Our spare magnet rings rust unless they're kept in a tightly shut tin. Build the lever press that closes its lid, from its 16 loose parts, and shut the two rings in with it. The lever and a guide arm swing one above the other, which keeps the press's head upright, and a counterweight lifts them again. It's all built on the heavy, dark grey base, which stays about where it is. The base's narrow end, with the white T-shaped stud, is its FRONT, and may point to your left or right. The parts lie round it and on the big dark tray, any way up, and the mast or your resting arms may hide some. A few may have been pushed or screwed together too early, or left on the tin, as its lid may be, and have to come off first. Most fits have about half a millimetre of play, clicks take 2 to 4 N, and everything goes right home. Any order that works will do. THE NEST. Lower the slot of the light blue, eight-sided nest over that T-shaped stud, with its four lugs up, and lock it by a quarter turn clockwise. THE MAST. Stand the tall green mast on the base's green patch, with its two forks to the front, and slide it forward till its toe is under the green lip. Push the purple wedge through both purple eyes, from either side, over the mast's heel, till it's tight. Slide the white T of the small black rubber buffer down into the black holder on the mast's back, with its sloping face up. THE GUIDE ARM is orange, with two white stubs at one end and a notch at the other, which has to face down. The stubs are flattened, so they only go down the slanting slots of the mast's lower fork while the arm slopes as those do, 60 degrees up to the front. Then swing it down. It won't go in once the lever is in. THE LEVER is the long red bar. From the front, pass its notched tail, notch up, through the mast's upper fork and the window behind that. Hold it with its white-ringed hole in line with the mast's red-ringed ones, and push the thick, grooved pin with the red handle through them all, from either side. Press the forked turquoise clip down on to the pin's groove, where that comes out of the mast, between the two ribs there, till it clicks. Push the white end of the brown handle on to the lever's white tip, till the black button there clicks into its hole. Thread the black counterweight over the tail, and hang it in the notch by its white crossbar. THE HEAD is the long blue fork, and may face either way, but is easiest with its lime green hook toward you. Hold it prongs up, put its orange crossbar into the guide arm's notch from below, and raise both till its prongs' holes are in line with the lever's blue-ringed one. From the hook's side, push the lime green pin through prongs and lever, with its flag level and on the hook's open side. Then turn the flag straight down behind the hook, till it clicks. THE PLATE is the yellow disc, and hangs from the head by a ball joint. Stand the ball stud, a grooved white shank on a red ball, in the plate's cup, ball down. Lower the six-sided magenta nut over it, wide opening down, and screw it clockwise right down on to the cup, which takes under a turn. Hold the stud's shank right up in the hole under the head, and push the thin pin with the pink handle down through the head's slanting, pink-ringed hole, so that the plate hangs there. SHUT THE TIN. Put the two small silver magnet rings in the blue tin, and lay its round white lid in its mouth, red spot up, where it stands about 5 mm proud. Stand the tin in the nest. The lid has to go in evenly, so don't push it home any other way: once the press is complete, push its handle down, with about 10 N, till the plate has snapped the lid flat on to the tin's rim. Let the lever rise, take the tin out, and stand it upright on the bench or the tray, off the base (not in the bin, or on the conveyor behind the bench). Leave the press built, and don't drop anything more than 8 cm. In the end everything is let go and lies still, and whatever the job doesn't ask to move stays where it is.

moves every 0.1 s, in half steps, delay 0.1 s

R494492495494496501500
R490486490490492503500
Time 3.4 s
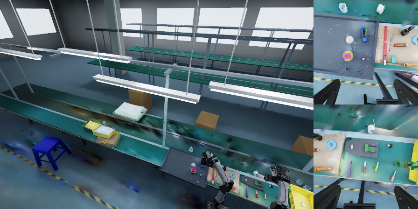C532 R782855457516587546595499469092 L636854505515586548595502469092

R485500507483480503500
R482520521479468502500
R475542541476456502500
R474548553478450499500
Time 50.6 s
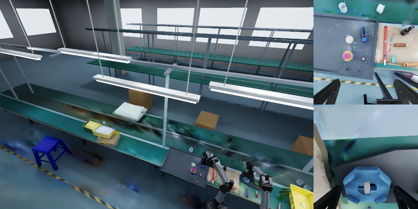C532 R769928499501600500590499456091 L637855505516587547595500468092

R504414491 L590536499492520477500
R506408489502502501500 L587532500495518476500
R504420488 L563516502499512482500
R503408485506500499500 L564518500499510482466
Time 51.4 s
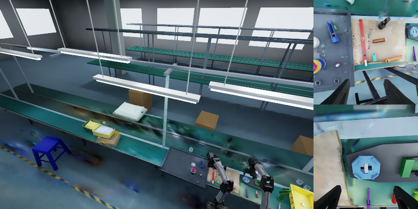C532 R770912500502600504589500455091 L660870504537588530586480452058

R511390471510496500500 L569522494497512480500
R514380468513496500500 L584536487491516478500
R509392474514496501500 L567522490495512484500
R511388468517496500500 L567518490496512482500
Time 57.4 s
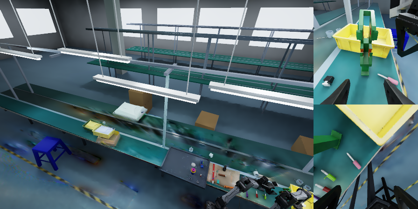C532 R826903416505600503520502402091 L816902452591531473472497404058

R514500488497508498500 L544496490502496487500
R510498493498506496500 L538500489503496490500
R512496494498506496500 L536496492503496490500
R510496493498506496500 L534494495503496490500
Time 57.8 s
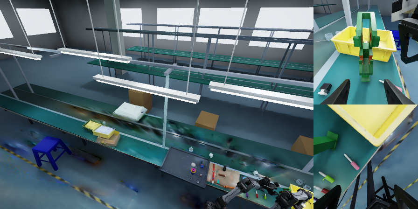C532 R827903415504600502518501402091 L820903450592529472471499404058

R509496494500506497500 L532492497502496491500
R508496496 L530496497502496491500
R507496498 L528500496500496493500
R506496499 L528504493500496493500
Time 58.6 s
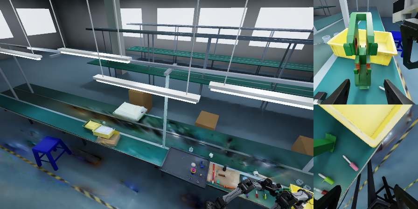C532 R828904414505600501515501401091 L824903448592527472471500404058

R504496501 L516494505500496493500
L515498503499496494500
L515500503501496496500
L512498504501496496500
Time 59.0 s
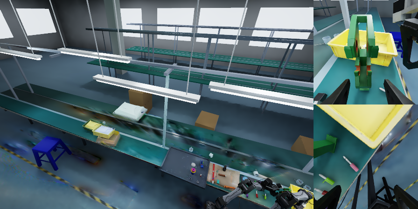C532 R828903414506600502515501401091 L825903448592527472471499404058

L509494502501496496500
L506492499
L504492498
L501494498
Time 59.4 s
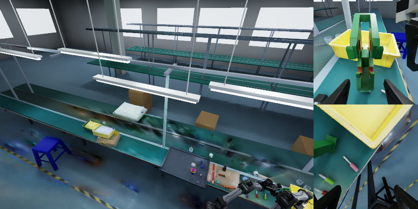C532 R828903414506600502515501401091 L826903448593526474473500404058

hold
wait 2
L504502501
L510506500
L516508499
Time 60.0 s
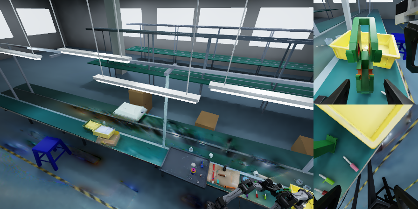C532 R828903414506600502515501401091 L827902448593524474473501404058

L515516496
L515520493
L513522492500500507500
L512524494498500509500
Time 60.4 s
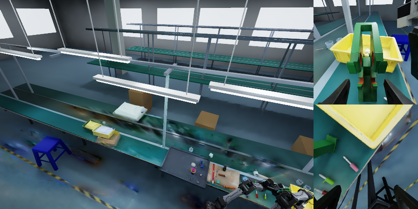C532 R828903414506600502515501401091 L830901448594522474473502404058

L512526494497500510500
L511530496497500510500
L509534494497498510500
L509536494496498512500
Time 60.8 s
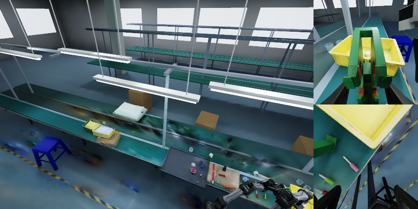C532 R828903414506600502515501401091 L833901448594520474473503404058

L512532494497500510500
L508528496497500510500
L501526498497500510500
L496528499498500513500
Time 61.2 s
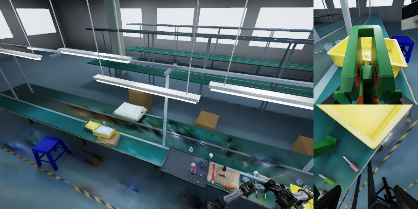C532 R828903414506600502515501401091 L835902447594520474473503404058

L496526499499500512500
L496524499497500510500
L496524499497500510500
L496522499498500509500
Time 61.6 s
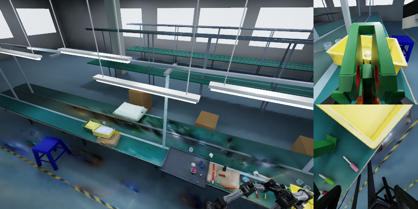C532 R828903414506600502515501401091 L835903447594522474473502404058

L496518499500500507500
L498510499
L498506499
hold
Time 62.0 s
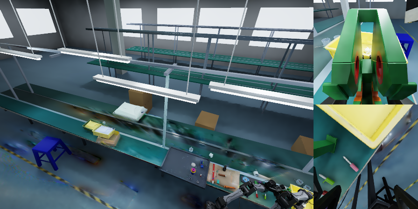C532 R828903414506600502515501401091 L835905447593525474473500404058

hold
hold
L500498500501500498460
L500500500501500498460
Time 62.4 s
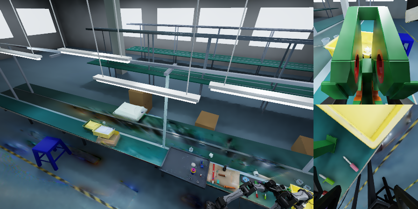C532 R828903414506600502515501401091 L835905447593525474473500404049

L500498500501500498461
L500498500500500500474
L500500500500500500474
L500498500500500500474
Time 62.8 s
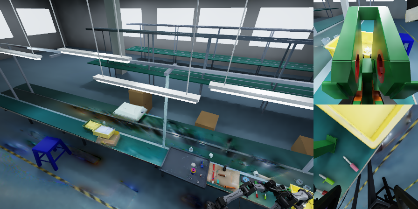C532 R828903414506600502515501401091 L835905447593525474473500404026

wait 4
L500494500
L500488500
L500482500
L498476499
L495466506502502501490
L493458512502504501490
L481444529503508502490
L471434543503510502490
L456424560504514501490
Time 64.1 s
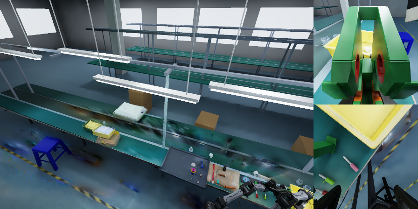C532 R828903414506600502515501401091 L835905447592528473472500404026

L443414577506514499490
L436404587507512498490
L430398585508512493490
L426392570508516489490
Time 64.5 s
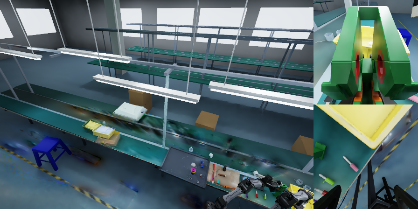C532 R828903414506600502515501401091 L828905459590533471470498405026

L425384554511520486490
L447384525510520483490
L445382524510520480490
L437384528511520478490
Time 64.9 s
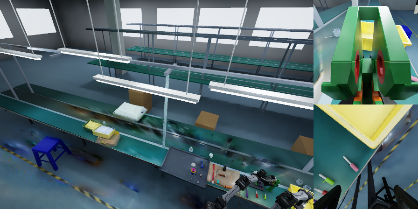C532 R828903414506600502515501401091 L820902470589535470468499405026

L423386537511520481490
L436390532511516481490
R501486508499502502500 L433388537513516480490
R504474515 L427392531513518480490
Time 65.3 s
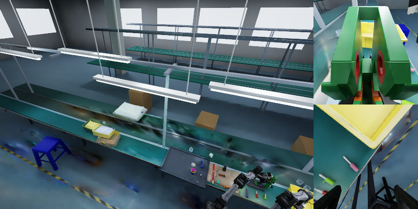C532 R829903414506600502515501401091 L813899477588535468465502406026

R503462522498506503500 L416398530511520481490
R487474515497506508500 L432404522509516482490
R488486533496512509495 L418404541509510484490
R494496548494516511495 L403404560509506484490
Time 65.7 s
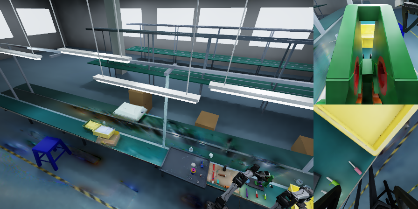C532 R833897417511599503513502401090 L807896479587533463458507409026

R510496567496520509495 L387404573511504486490
R502498544494518508495 L403406568508502486490
R489500514494516508495 L430416545507502488490
R486506519494518508495 L440426510508510486490
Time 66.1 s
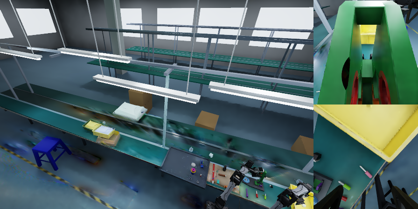C532 R837896428510599504509503400083 L795892492589533468462510408026

R495508544492520507495 L432432492510516487490
R506514566494522505495 L414426501511516486490
R498514550492518507495 L429416502510514483490
R491516546492520507495 L420414518514510481490
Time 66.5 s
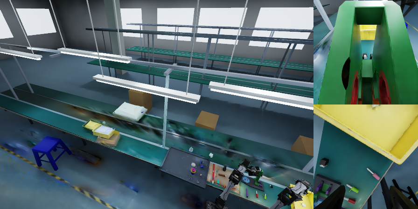C532 R840897436510599504502504400076 L788893495588535467461511409026

R492516548491524506495 L411422516514510481490
R498520560492526504495 L402432512515512483490
R490520544491518506495 L423432503511512486490
R484524543491520506495 L423436503511510486490
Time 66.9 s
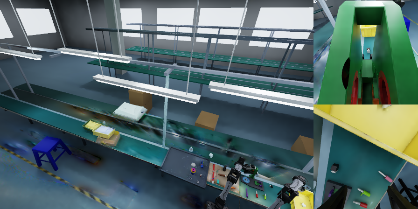C532 R842899447511599504494504400069 L777892502589535470463517409026

R484522545491522506495 L417444498512510487490
R488526560492524504495 L404450499512508487490
R484522545491518506495 L422444497511508486490
R475530544491520506495 L425446497512506487490
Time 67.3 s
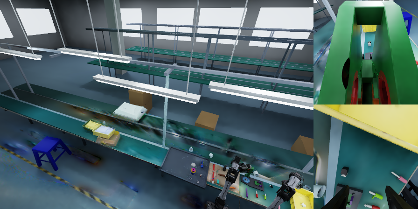C532 R842902457511599504486505401062 L767894506589538474464520409026

R477530545489522504495 L426450493512508487490
R477536558490524503495 L418458489512506491490
R473544567490522503500 L418460494510504490490
R469550559490522503500 L424460491509504492490
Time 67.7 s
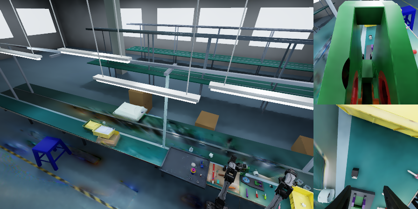C532 R841907468511599503479506402055 L757897509589540477466524409026

R474544545490522503500 L438460486507506490490
R479540532492520501500 L450458480507506490490
R486536522493518500500 L457456478506506489490
R485534517493514500500 L459454478504506491490
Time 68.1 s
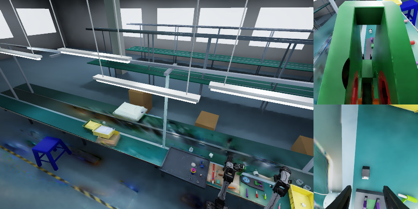C532 R838913477510600502471505404055 L749899511588543480467527410026

R492528511494510498500 L469448482503506490490
R493528510494508498500 L471446481503506490490
R495528506494506498500 L471448481503504490490
R495532506494506498500 L471448481503504490490
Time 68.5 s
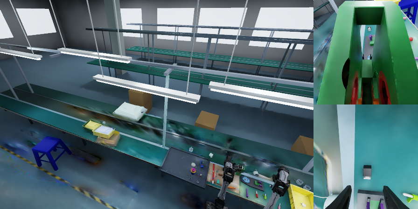C532 R836916479509600501467504406055 L747900511588544480466528410026

R494534505491504498500 L471446481501504488490
R492536501490504500500 L476446482501504488490
R488538499490504500500 L477446481501504488490
R490534497490504500500 L481446479501504488490
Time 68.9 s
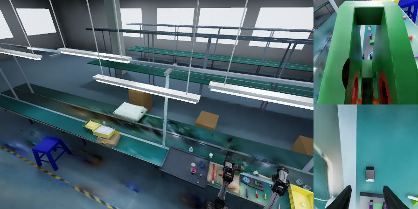C532 R837918481509600501466504406055 L745901511588544481466528410026

R489530494490502500500 L483444480501504488490
R490528493490502500500 L484444481501504488490
R489528492492502501500 L484444481501504488490
R489528492492502501500 L487448483500504487490
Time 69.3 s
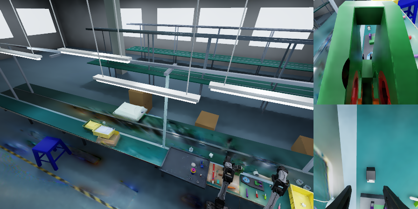C532 R837919481510600501466505406055 L744900510588544481467529410026

R487526490492502501500 L493460485498504489490
R489520492492502501500 L500478487496504492490
R492514494493500500500 L500496490495504496490
R495506496 L501504496
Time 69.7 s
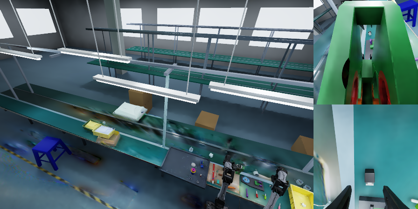C532 R836921481509600500465503406055 L743893509590540481467532411026

R495506496 L501504498
R498504496 L502506501
L500506503
L500506503
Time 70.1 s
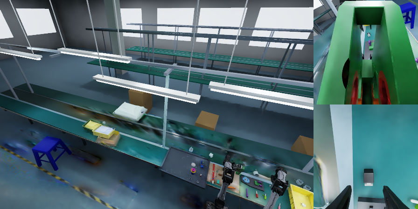C532 R835922480510599498465501406055 L743893508590539480466531411026

L500506503
L500504503
L500504503
L500504503
L500504503
R500506503 L500504503
R502510504 L500504503
R502514504 L500504503
R502516504 L500504503
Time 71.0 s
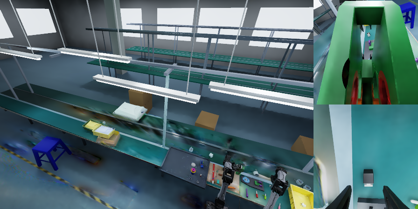C532 R835922480509600497465501406055 L743893508590539479466531411026

R502518504 L500504503
R502520501 L500504503
R502520501 L500504503
R503518502 L500504503
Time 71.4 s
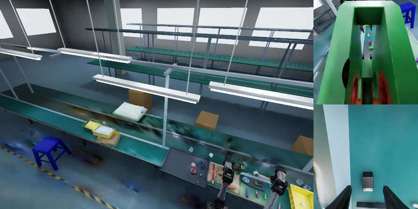C532 R835926480509600497465500406055 L743893508590539479466531411026

R505514504
R506514505504498498500
R506508505
R505508504
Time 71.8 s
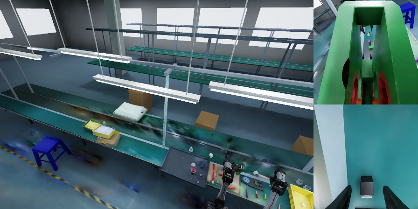C532 R835929480509600496465500406055 L743894508590539479466530411026

R505508504
R503508502
R504506501
R504508501503498500500
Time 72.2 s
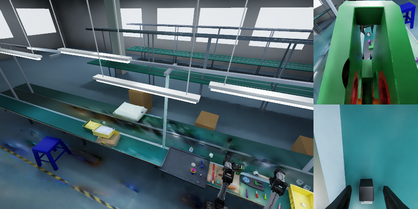C532 R835931480509600497465500406055 L743894508590539479466530411026

R504504501
R506498502
R503498502
R503498502
